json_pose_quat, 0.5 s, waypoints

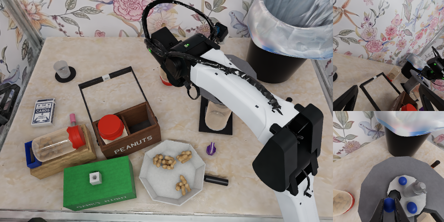R 446 -107 205, 62 -52 -58, -65 -76 -1, 17. L 323 392 261, 86 -51 7, -46 -70 55, 92. Camera 3 -1 710, 51 3 -86, 3 -100 -2
{"right": {"position": [0.446, -0.107, 0.205], "rotation": [0.155, 0.835, -0.307, 0.430], "gripper": 0.017}, "left": {"position": [0.323, 0.392, 0.261], "rotation": [0.387, 0.682, 0.017, 0.621], "gripper": 0.092}}

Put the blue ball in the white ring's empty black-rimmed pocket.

{"right": {"position": [0.449, -0.119, 0.190], "rotation": [0.158, 0.833, -0.307, 0.433], "gripper": 0.015}, "left": {"gripper": 0.091}}
